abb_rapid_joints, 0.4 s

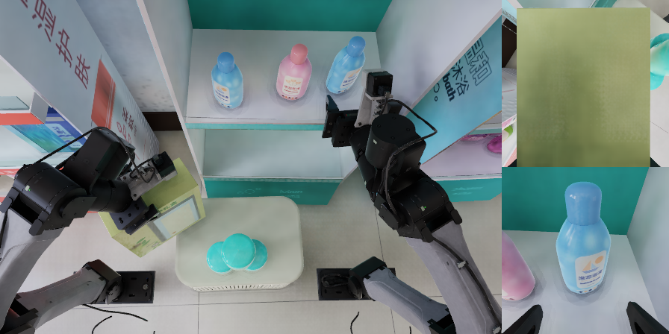R joints 28 61 76 -33 23 6, 324 -220 402, 95 6 -31, 7 -100 1, 82. L joints -34 68 88 -91 11 19, 160 177 281, 15 -31 -94, -82 -57 6, 69. Camera -11 -11 955, 34 -3 -94, -1 -100 3
T_ROB_R: MoveAbsJ [28.1,60.6,75.7,-33.3,23.3,6.4], vmax, fine, tool0;
T_ROB_R: g_MoveTo 82.0;
T_ROB_L: MoveAbsJ [-34.4,68.4,87.8,-90.7,10.7,18.9], vmax, fine, tool0;
T_ROB_L: g_MoveTo 68.5;

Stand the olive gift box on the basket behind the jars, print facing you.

T_ROB_R: MoveAbsJ [27.5,60.6,78.1,-31.7,21.9,4.7], vmax, fine, tool0;
T_ROB_R: g_MoveTo 81.0;
T_ROB_L: MoveAbsJ [-45.5,77.4,96.6,-78.8,5.4,16.4], vmax, fine, tool0;
T_ROB_L: g_MoveTo 51.7;
